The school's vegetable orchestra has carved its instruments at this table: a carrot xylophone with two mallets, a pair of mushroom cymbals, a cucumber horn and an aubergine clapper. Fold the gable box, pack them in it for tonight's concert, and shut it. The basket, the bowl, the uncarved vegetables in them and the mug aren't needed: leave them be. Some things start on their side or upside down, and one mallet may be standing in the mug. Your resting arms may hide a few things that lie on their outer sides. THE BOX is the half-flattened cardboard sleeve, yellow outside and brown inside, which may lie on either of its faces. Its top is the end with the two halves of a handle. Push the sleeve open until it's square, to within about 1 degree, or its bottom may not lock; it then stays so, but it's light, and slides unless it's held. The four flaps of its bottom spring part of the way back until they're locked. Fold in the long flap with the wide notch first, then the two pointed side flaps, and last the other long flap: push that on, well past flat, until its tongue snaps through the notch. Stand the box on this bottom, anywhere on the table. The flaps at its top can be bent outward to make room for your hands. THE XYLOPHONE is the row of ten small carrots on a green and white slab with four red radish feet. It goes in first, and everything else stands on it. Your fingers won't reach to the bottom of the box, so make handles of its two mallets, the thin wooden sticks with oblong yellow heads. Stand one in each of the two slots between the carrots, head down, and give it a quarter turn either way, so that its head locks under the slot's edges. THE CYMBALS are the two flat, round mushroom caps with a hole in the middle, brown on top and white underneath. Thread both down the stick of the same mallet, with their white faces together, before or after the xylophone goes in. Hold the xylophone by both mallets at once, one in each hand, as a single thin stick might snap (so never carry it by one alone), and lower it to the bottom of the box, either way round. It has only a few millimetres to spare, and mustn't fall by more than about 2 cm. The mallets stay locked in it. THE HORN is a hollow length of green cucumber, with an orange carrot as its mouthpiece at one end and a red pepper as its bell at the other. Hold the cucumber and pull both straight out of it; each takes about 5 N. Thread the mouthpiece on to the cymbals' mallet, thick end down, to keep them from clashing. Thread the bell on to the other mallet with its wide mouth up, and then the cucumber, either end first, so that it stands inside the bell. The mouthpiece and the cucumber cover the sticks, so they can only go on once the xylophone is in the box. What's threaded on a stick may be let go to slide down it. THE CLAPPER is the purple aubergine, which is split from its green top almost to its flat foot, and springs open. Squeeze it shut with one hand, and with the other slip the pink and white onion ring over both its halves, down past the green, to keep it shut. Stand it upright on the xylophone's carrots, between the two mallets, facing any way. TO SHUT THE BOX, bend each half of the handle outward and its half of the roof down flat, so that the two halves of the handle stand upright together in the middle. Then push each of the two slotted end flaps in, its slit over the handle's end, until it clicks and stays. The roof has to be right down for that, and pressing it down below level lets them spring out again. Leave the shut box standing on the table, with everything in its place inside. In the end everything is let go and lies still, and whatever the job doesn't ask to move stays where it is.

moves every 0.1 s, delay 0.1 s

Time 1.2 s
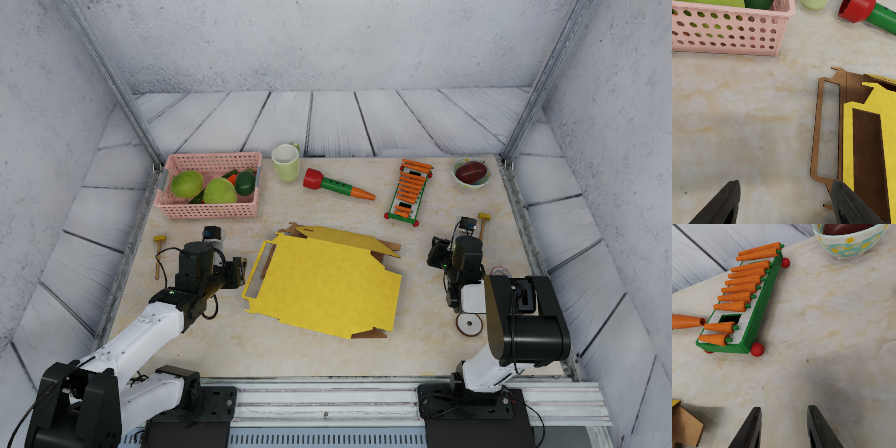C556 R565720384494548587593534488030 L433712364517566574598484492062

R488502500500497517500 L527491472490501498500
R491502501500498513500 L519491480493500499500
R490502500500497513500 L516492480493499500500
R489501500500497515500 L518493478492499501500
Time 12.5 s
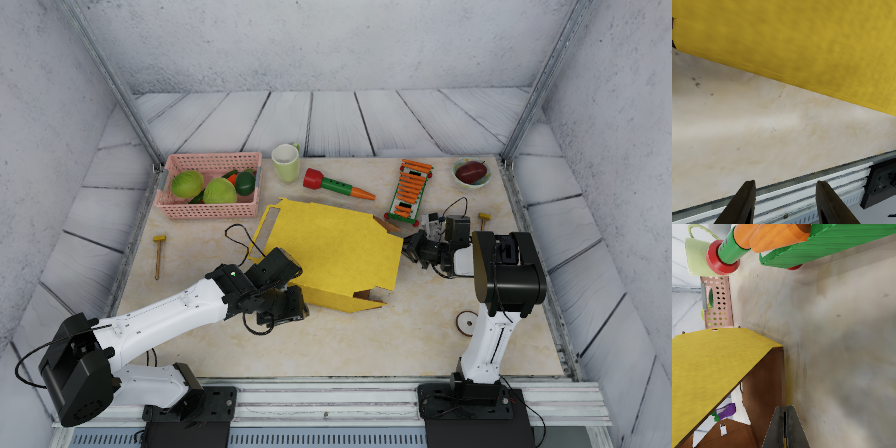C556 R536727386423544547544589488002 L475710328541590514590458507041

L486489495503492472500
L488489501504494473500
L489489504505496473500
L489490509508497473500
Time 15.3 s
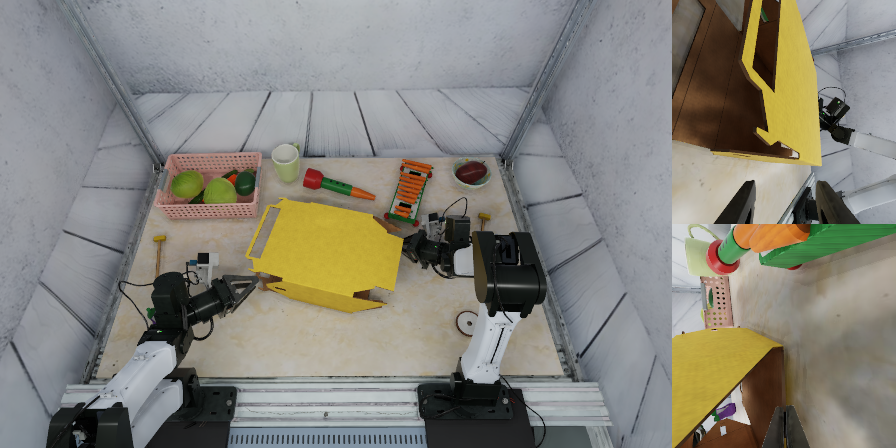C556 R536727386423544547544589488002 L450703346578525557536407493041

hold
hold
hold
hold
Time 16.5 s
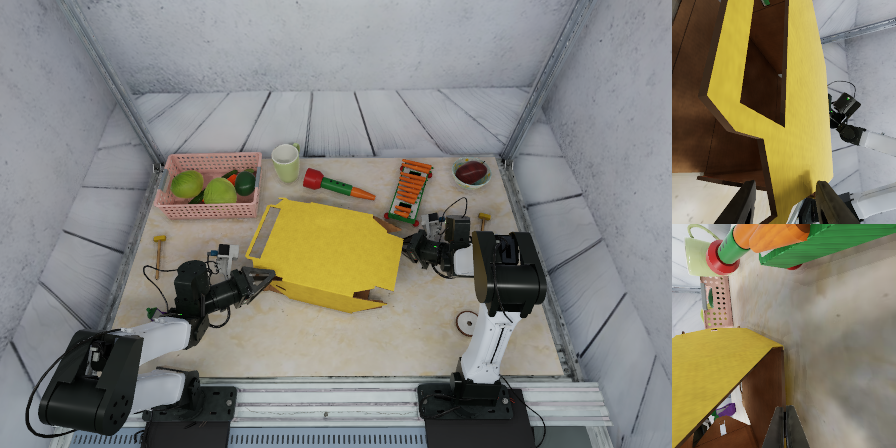C556 R536727386423544547544589488002 L459708353581528552537407492035

L502478512506496503485
L500486507502496505500
L500490506501497504487
L499494506500497503487
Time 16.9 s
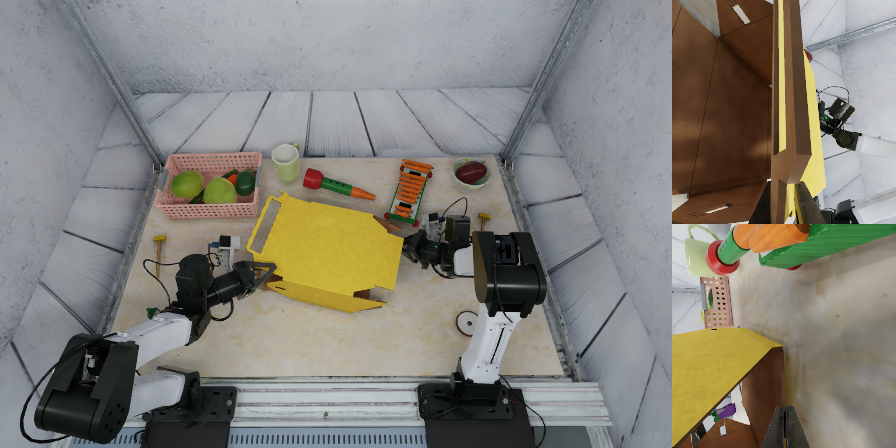C556 R536727386424544547544589488002 L460703356579526555539409487008

L499497506
L499498506
L499498506
L499498505
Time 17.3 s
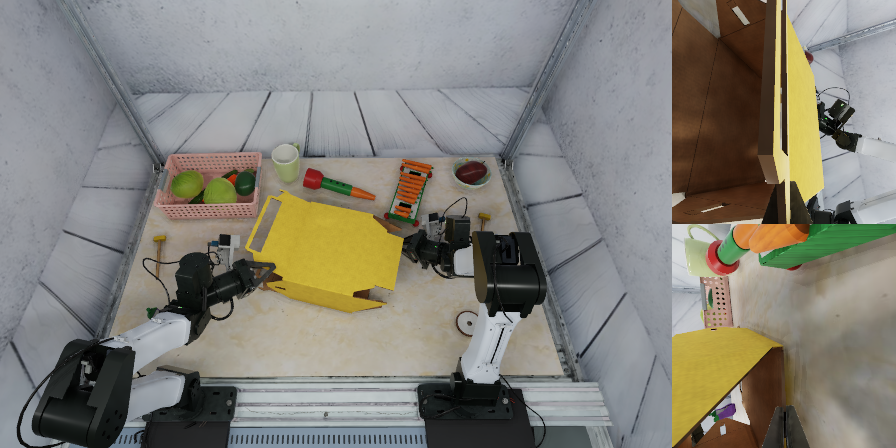C556 R536727386424544547544589488002 L460702356579527555539409488002

R498500500500501500498 L497497508501500501499
R496500499500502500498 L494498511501501501499
R494500499500503500498 L493498512
R493500499500503500498 L492498512501502500499
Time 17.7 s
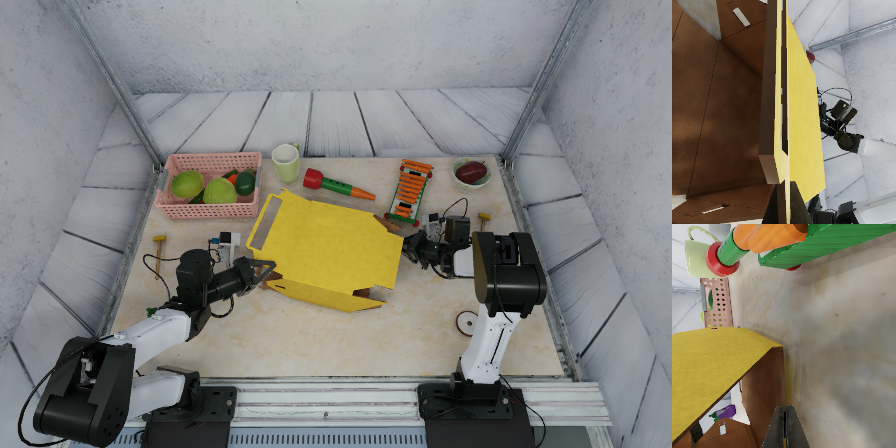C556 R536727386424544548544589487002 L460702357579528554541410488002

R493500499 L493498510
R492500499500502501498 L492498510501502499499
R491500498 L492498510
R490500498500501501498 L492498511501501499499
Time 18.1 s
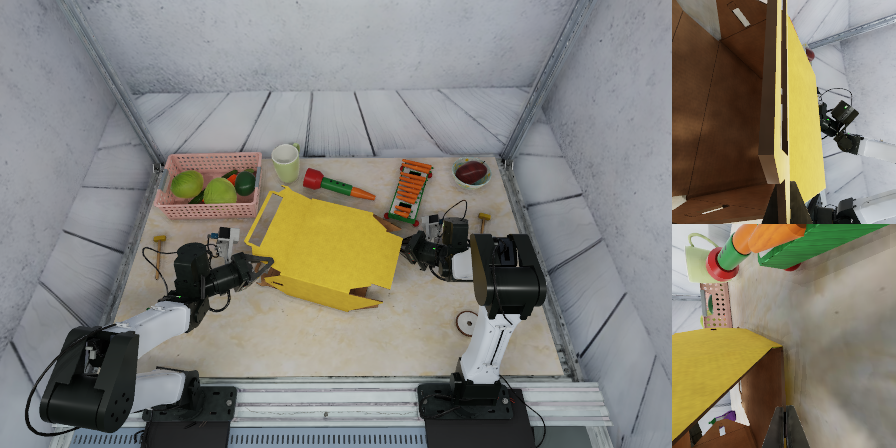C556 R535727385426544551543589486002 L459702360581528552540409486002

R491500498 L494498508
R492500498 L495498506
R493500498 L496498505
R493500498 L496498505
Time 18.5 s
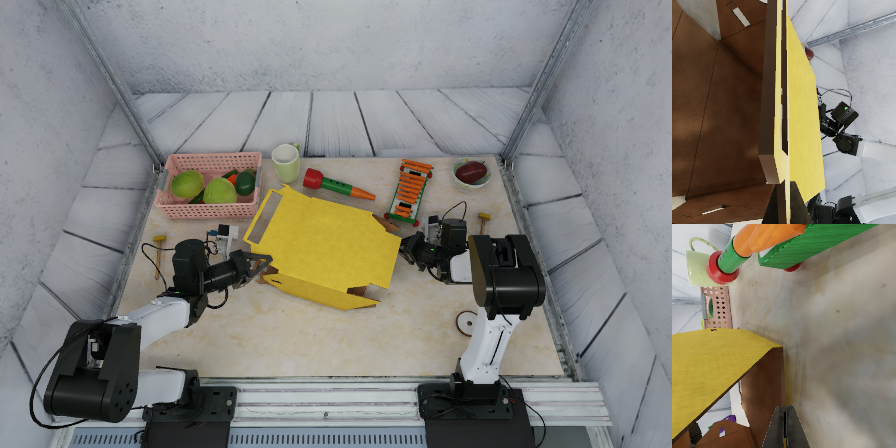C556 R535727386427544553543589485002 L458702361582528551540409486002

R493500498 L496498505
R493500497 L496498505
R493500497 L496498505
R494500497 L497498504
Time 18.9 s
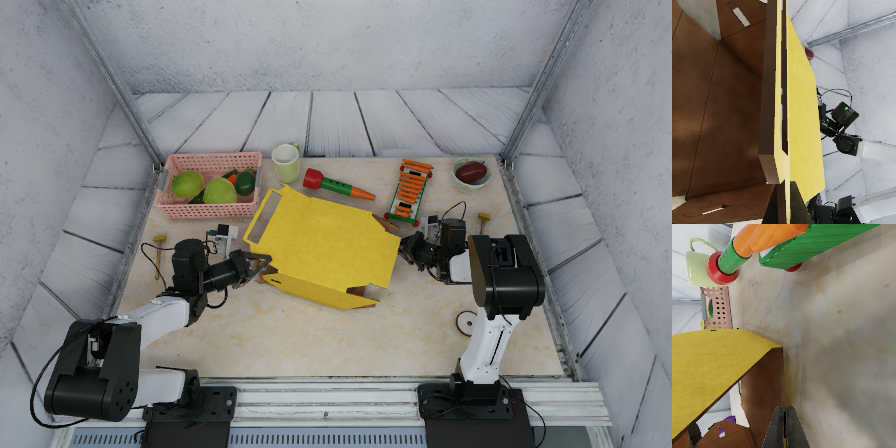C556 R534727386428544553543589485002 L457702361582528551540409486002

R495500497 L498498503
R495500497 L499497503
R495500497 L499498503
R495500497 L499498503
R496500497 L499498503
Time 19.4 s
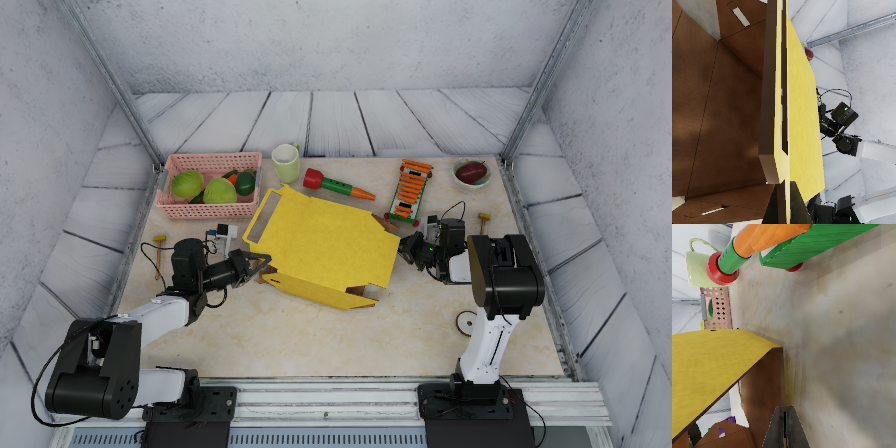C556 R534727386428544553544589485002 L457702361582527550539409486002

R496500497 L499498502
R496500497 L499498502
R496500497 L499498502
R496500497 L499498502
R496500497 L499498502
R496500497 L499498502
R497500497 L499498501
R497500497 L499498501
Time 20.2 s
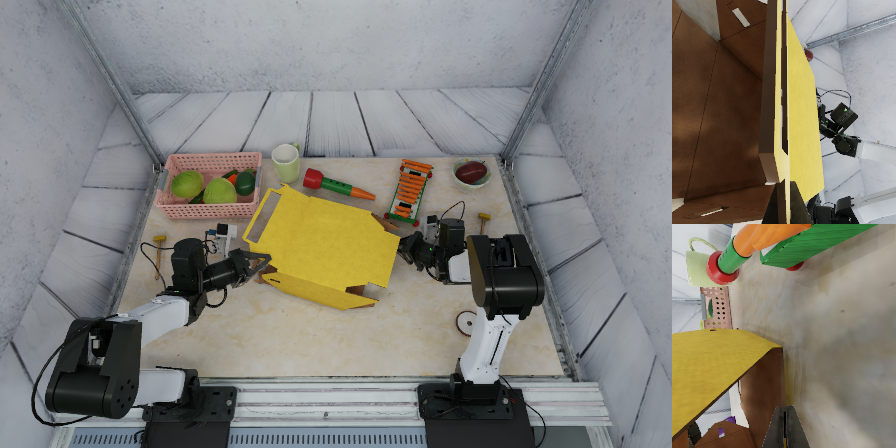C556 R534727386428544553543589485002 L457702362582527551539409486002

R498500497 L499498501
R498500498
R498501498
R498501498
R498501498
R498501498
R499501498
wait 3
R500500499500499500528
R500500499500500500528
R501496502502500500520
R504483514509502500500 L505503495499504500499
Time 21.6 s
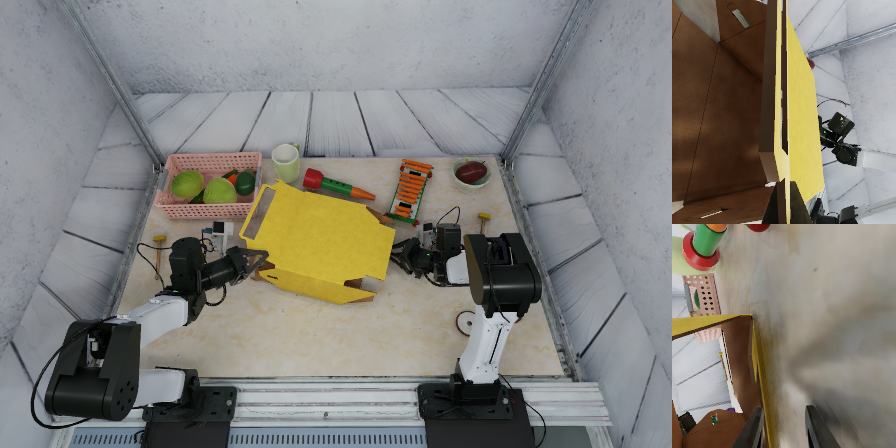C556 R532732381426548547543588479028 L455701364579527556541410485002

R505484514509502499500 L507506490497506499499
R505484514508502499500 L508506490497506499499
R518482510508502499500 L507506490496505499499
R531479504508502499500 L506506491496505499499
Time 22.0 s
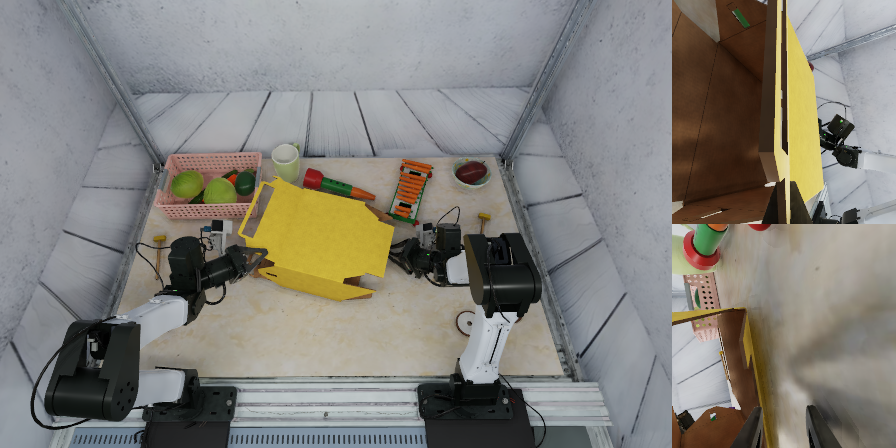C556 R532731381426548547543588479029 L455700364578526556542410484002

R527479488507501500500 L504506493496503499499
R514484470505499501500 L503506495496502499499
R500491465502497501500 L502506497497501500499
R490494463500492502471 L501506498
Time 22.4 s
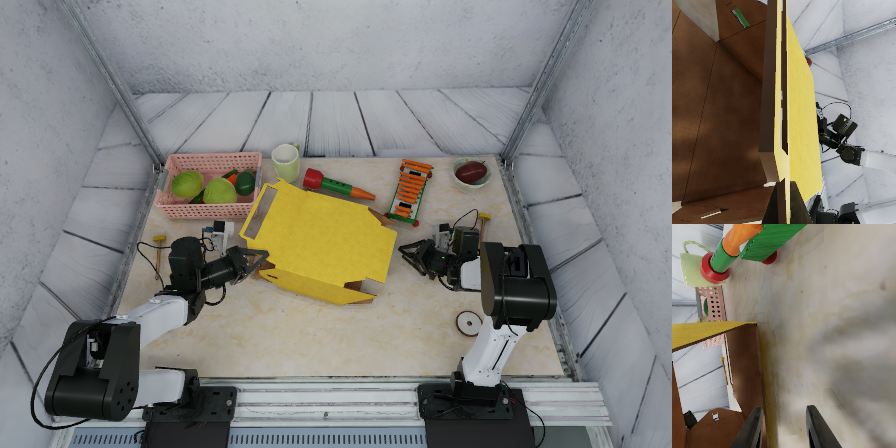C556 R541727379429547553544588481029 L456700363580526554540410484002

R488494465500490502471 L501505498
R487495465500489502488 L500503499
R485498460498485502500 L500502499
R482501458496481503500
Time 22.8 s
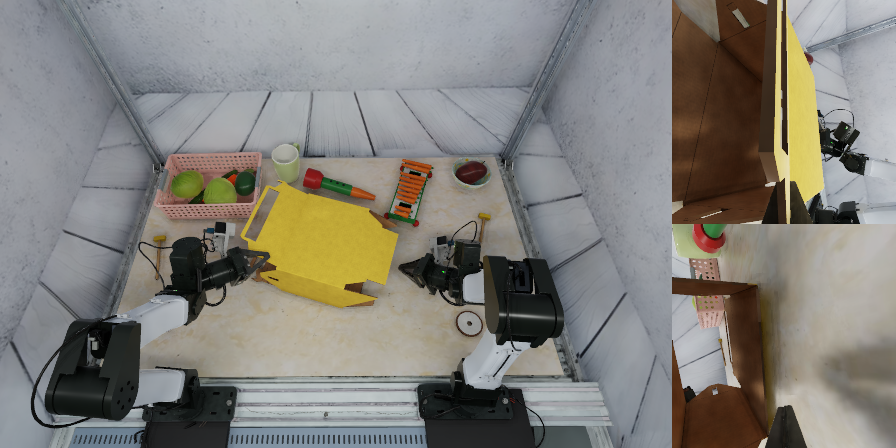C556 R538728367425548546545588482000 L456701362581527552540410485002

R483500464496482503500
R482501461495481503500
R483499462495481503500
R484497464496482504500
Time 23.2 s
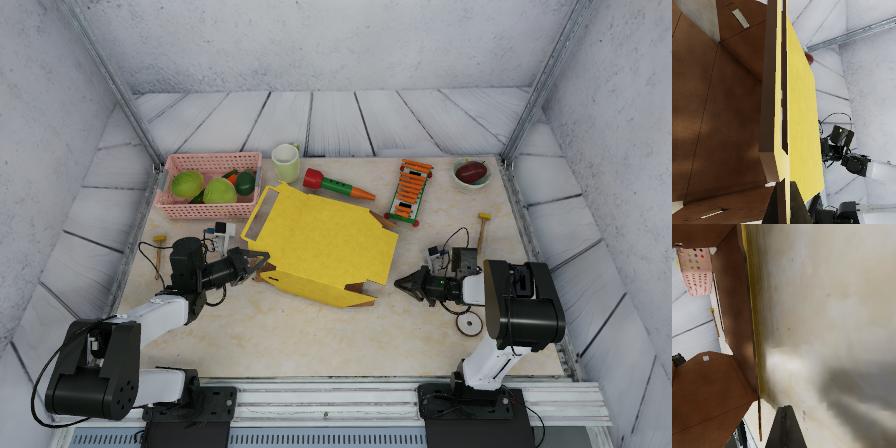C556 R535730357420550533547587484000 L456701362581527552540410485002

R488494476498486504500
R490494479498488504500
R490494482499489504500
R490495482498490504500
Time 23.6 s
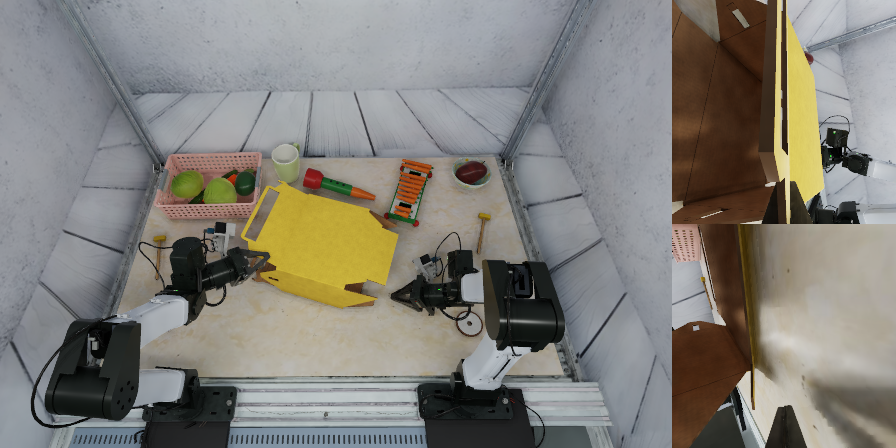C556 R532731348416551519549586487000 L456701362581527552540410485002

R491496484498491504500
R492496487497493504500
R492496489497494504500
R492496489497494504500
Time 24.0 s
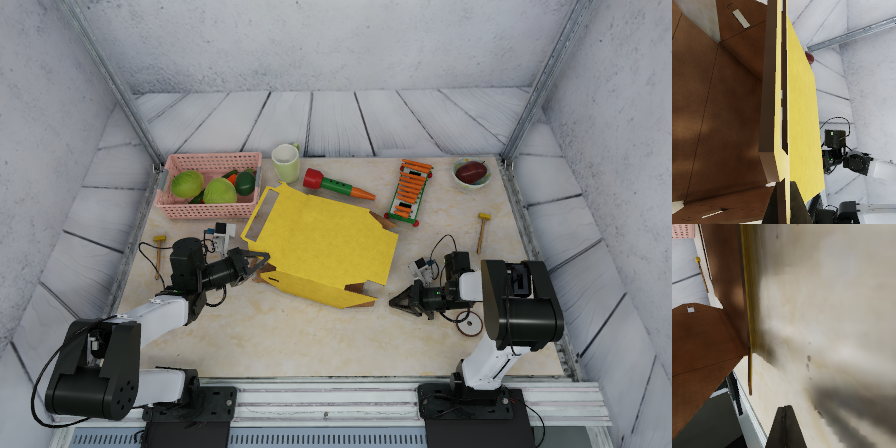C556 R530731344415551511550586490000 L456702362581527552540410486002

R492496489497494504500
R493496490497494504500
R494495493498496504500
R495495495498497504500
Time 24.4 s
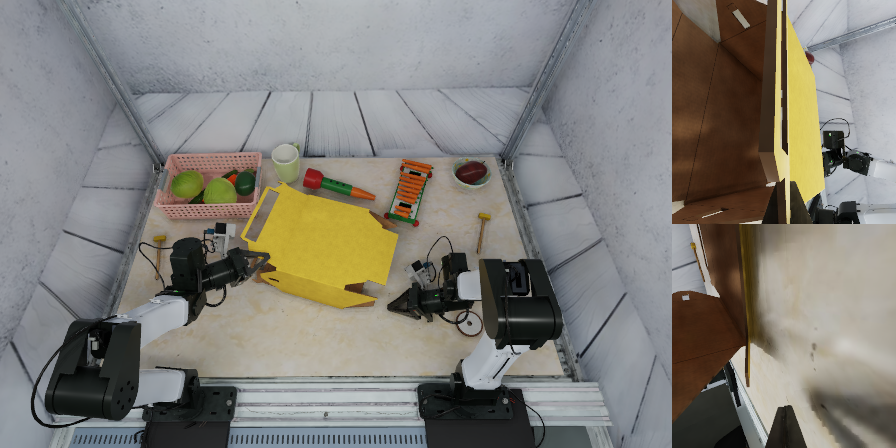C556 R529731341414551507550586492000 L456702362581528552540410486002

R496495497498498504500
R496495498498499504500
R496495499498499504500
R496494499498499505500
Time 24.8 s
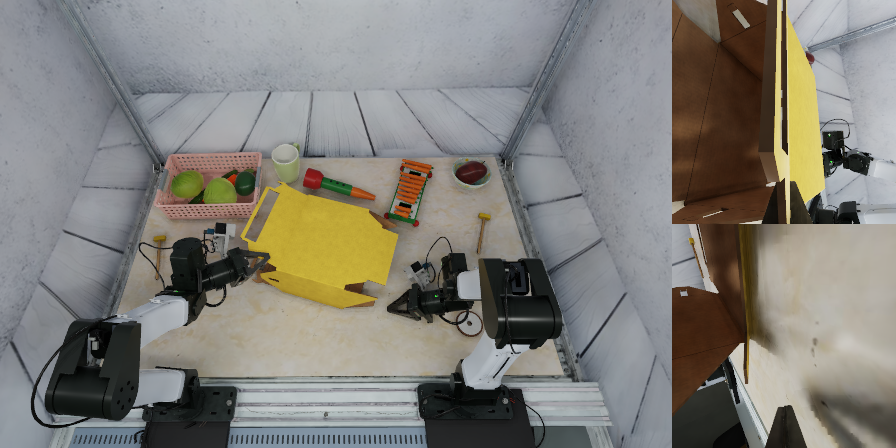C556 R529731340414551506550586492000 L456702362581528552540410486002

R496495499498499504500
R497497499
R498498499
hold
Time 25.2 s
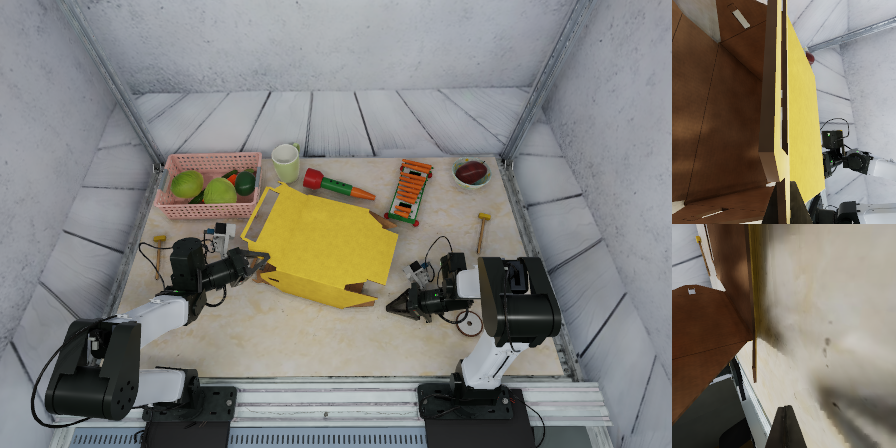C556 R528730340412548504547588491000 L456702362581528552540410486002

hold
hold
hold
R494503507501499499500
R487505515502499498500
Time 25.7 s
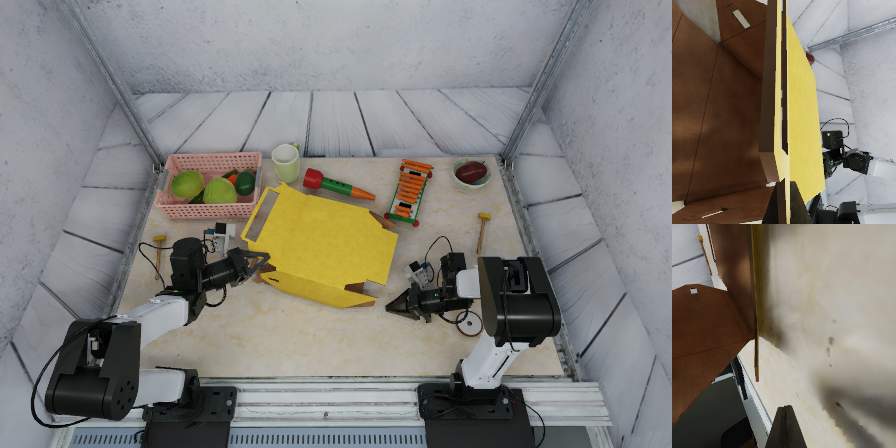C556 R527730340412547504547588491000 L456702362581528552540410486002

R480505517502499498500
R477504519502501498500
R476499519502503504500
R475494520503504509500
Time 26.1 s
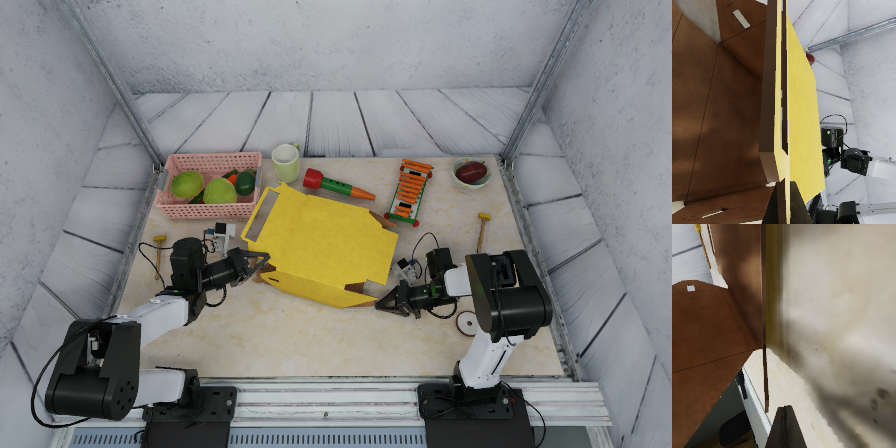C556 R521731342412547500547588494000 L456702362581528552540410486002

R474490520504504514500
R471486517504503518500
R471485517505502516500
R472484519506501514500
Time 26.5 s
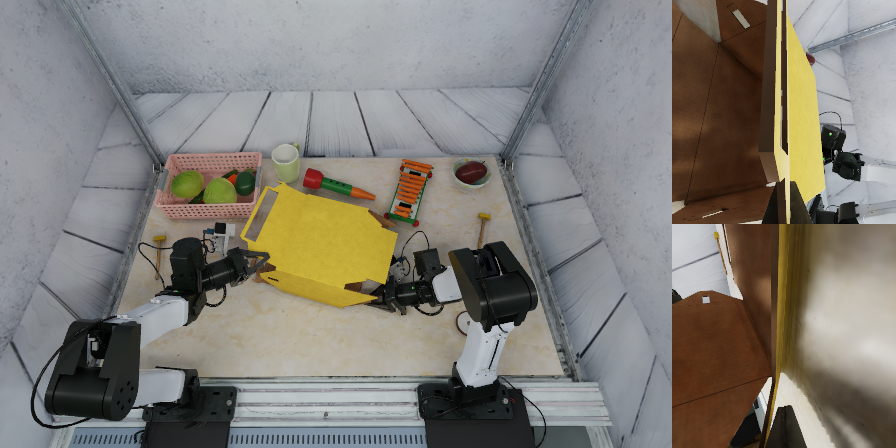C556 R512731346407537501536593493000 L456702362580528553541410486002

R475487517505502509500
R478489516504502506500
R480492515504502503500
R482494516504503501500
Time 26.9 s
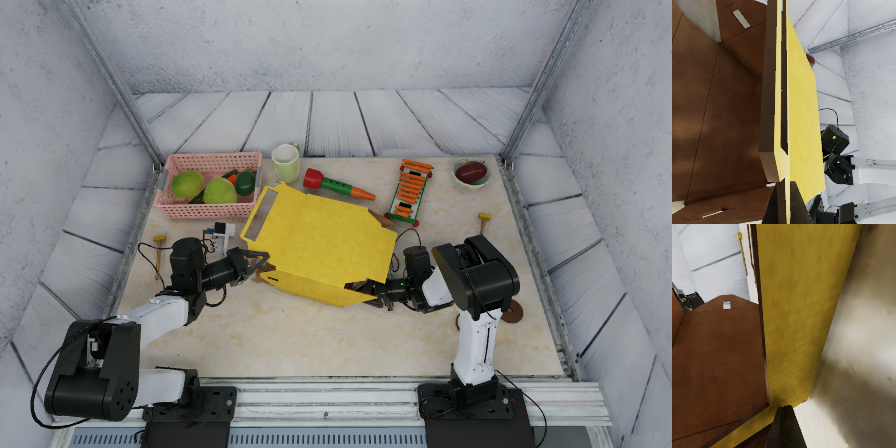C556 R505729349404528500528596494000 L456702363580528553541410486002

R488495515505504500500
R493496513505504500500
R511495509505504499500
R526495506506504499500
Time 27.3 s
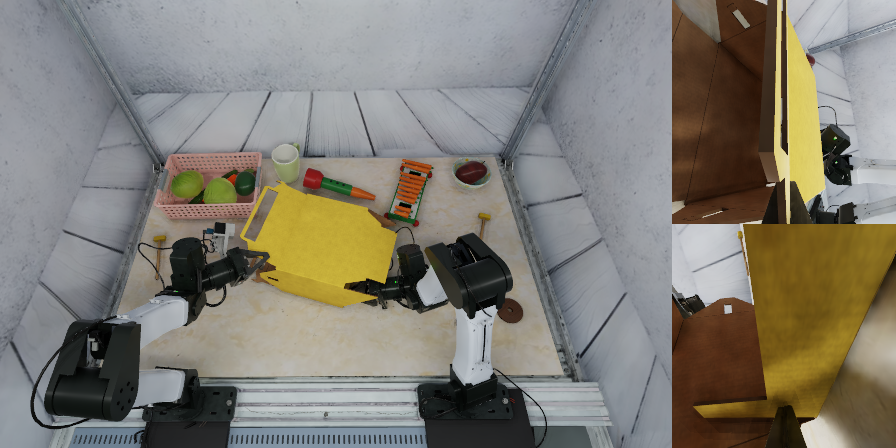C556 R502729349404528500528596493000 L456702363580528553541410486002

R535495503506503499500
R541494507507501498500
R541493509508497497500
R537492511509495496500
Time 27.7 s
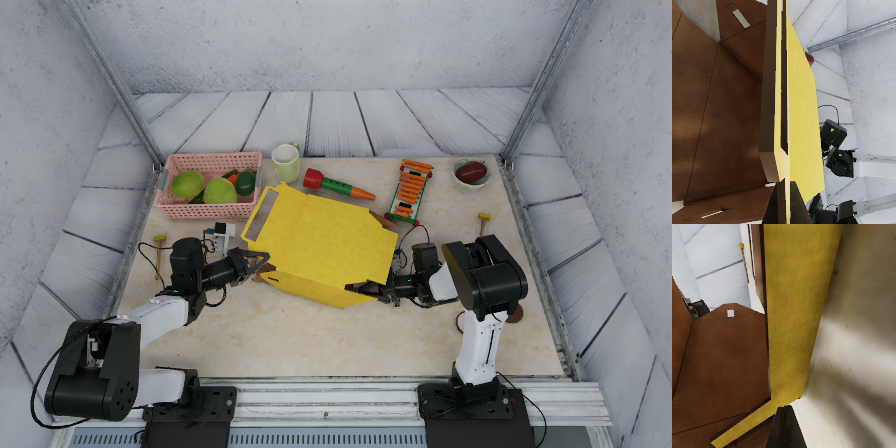C556 R512728352404529504529596495000 L456702362581527553540410485002

R535491514510493496500
R533492510509491495500
R534494512508491495500
R525500501504493496500
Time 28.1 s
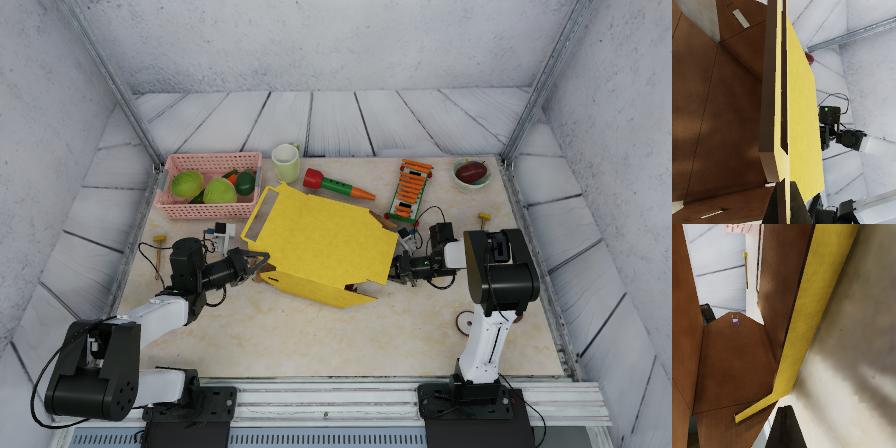C556 R523724363405532504532594511000 L456702362581527552540410485002

R522501501505491495500
R521500507508489493500
R519500512509491493500
R519500516512490493500
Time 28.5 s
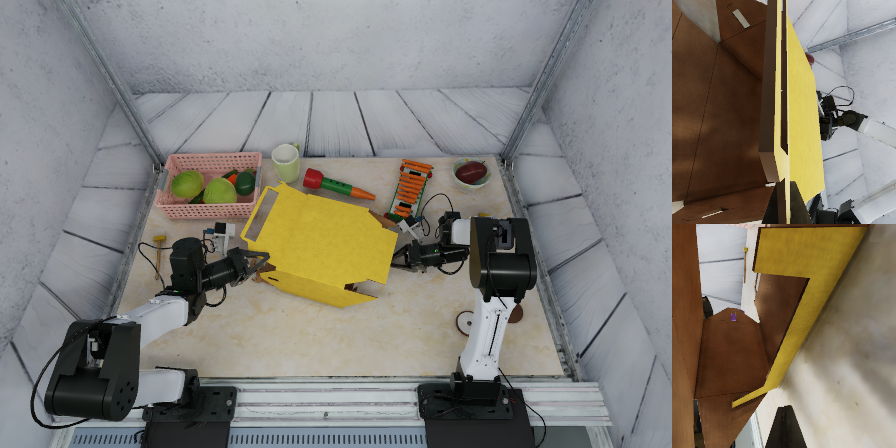C556 R529722370406535500534591523000 L456702362580528553540410486002

R518500516513488492500
R517501524516486492500
R519501526518486492500
R517501522516486492500
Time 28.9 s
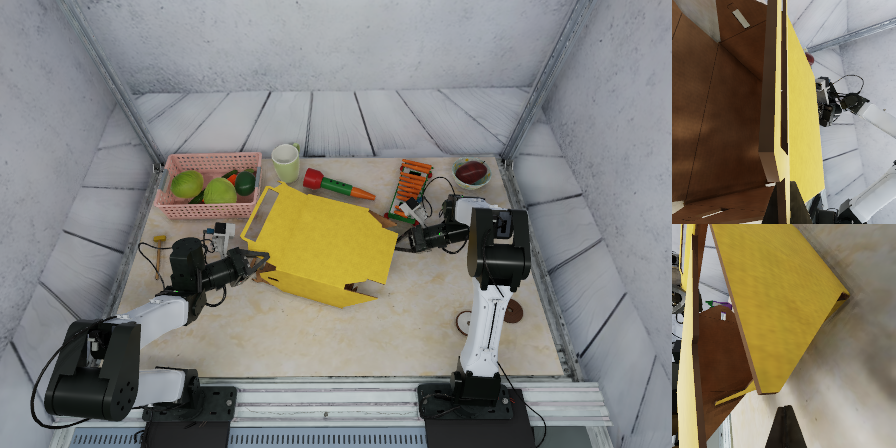C556 R533720380408540497534583544000 L456702362580527553540410486002

R514502518514487493500
R511503514510489494500
R509505503504492495500
R508506501502493495500
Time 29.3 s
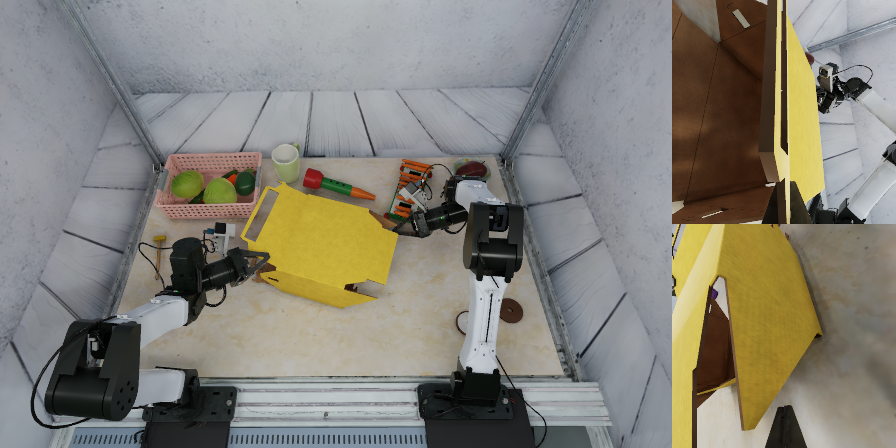C556 R535719390411544495532571562000 L456702362581528553540410486002

R507506501501494496500
R507505505502495496500
R506505503501496496500
R506505501500496496500
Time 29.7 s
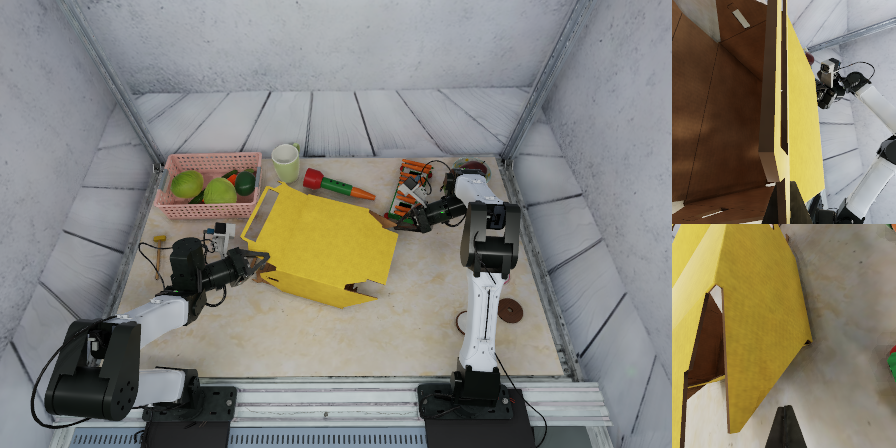C556 R536718393412547493529566569000 L456702362581528553540410486002

R506505502500496496500
R507506503500496497500
R506507502500496497500
R505507498498498497500
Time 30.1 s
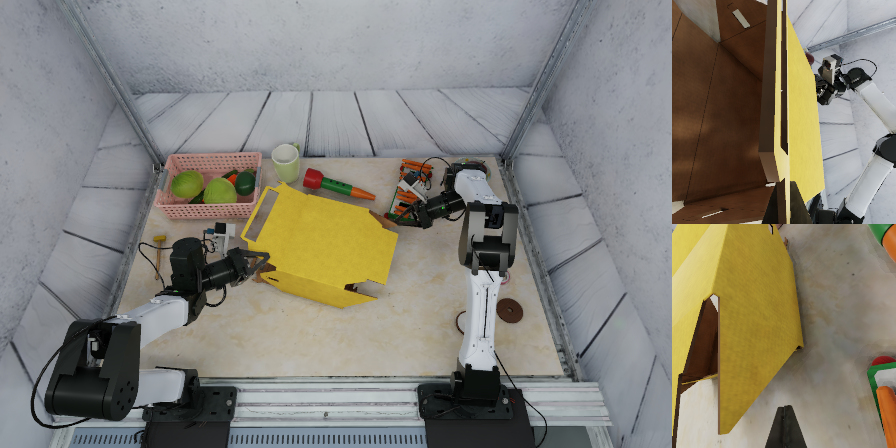C556 R537718397413548493528561574000 L456702362581528553540410486002

R505506494497499497500
R505506493496499497500
R505506493496499497500
R505506493496499497500
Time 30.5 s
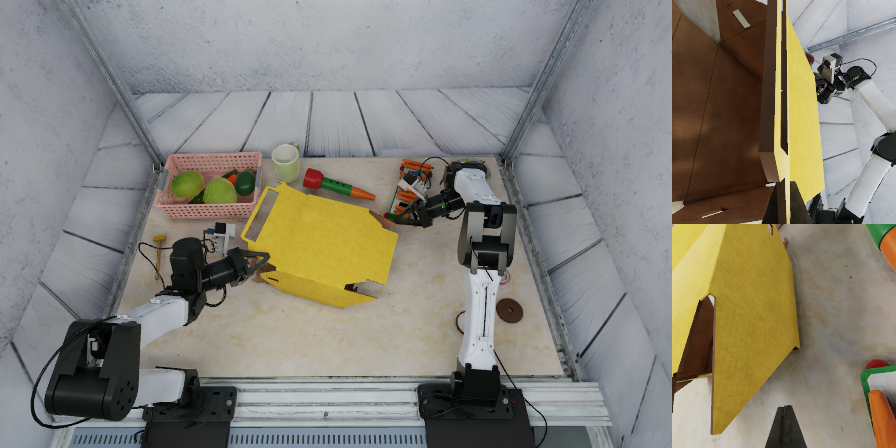C556 R537718397413548493527560576000 L456702362581528553540410486002

R505506494496500497500
R504505495496500498500
R503504496497500498500
R502503497497500499500
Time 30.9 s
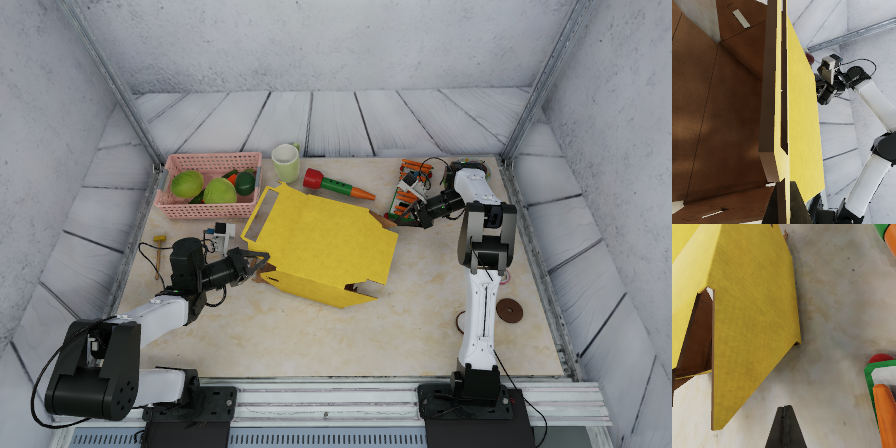C556 R537719396414550491527560575000 L456702362581528553540410486002

R501503498
R500502499
hold
hold
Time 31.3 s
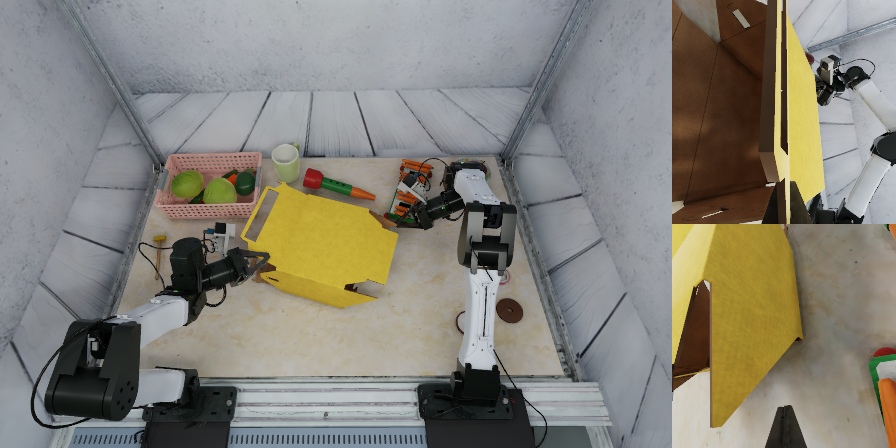C556 R537719395414550490527562574000 L456702362581528553540410486002

hold
R485499503502499500500
R471499506504498499500
R467498502500499499500
R466495496497500500500
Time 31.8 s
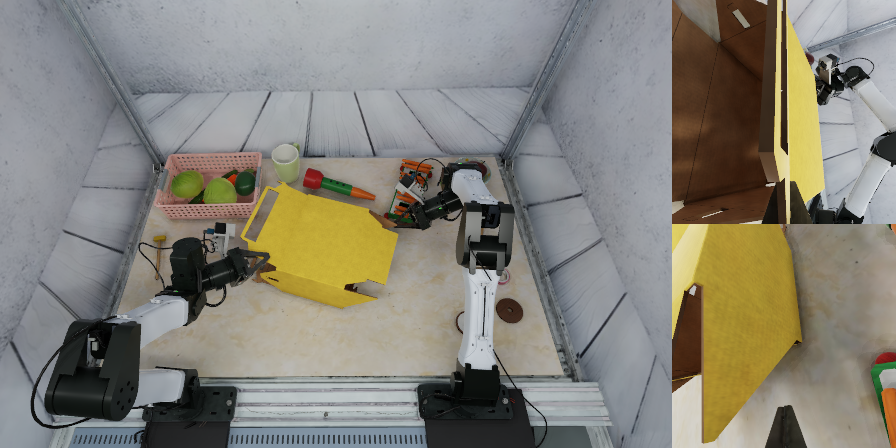C556 R534721396415551489527562573000 L456702362581528553540410486002

R473491491491503500500
R480487489487506500500
R479480493485507500500
R475476495484507501500
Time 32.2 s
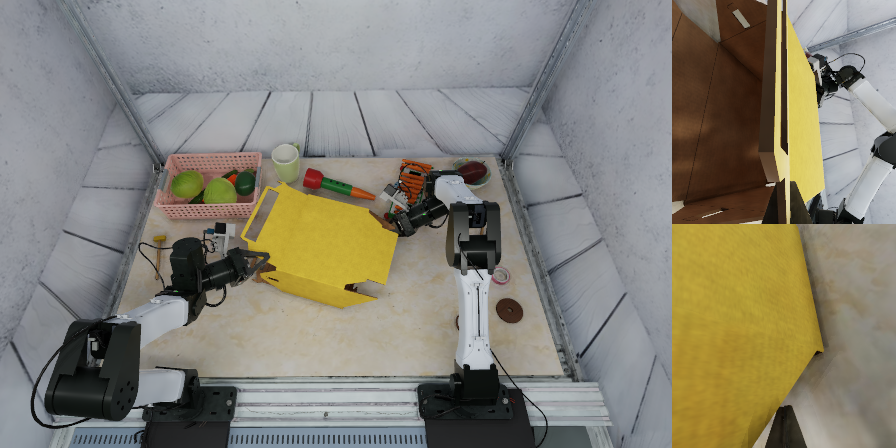C556 R527725391416551481530573562000 L456702362580528553540410486002

R469475500482506501500
R465475503480506501500
R472477506486505502500
R478484501490504504500 L504501496498503499499
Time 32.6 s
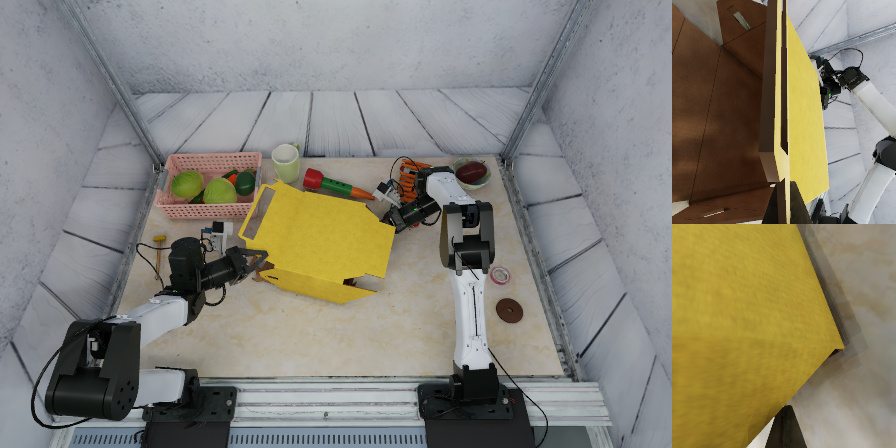C556 R522723391417551478536580548000 L455702364578528556542410486002

R496489495498505506500 L506501494498504498499
R510492494507506507500 L506500494499504498499
R516490496511506507500 L506498495500504498499
R522479500522509506500 L502498498
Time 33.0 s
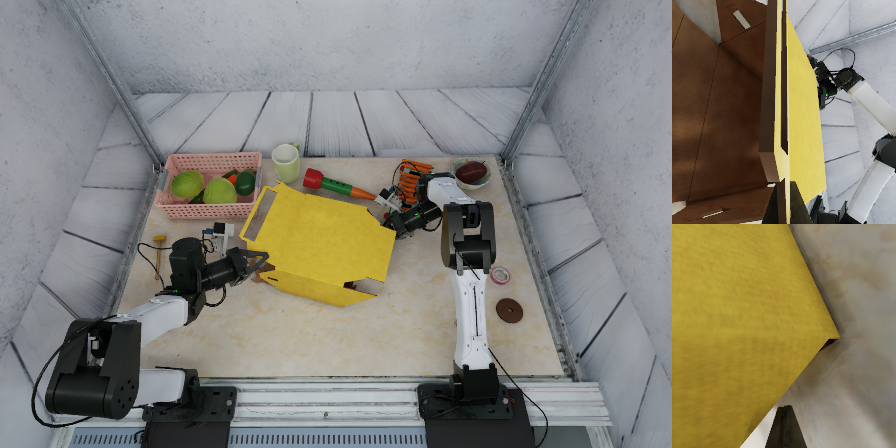C556 R523727387415548477538585537000 L456702362581528552540410486002

R526475503531511505500 L496500503
R527477493534514503500 L493501506500496501499
R523480492536516501500 L494501506500496501499
R515484489535516499500 L495501505500496501499
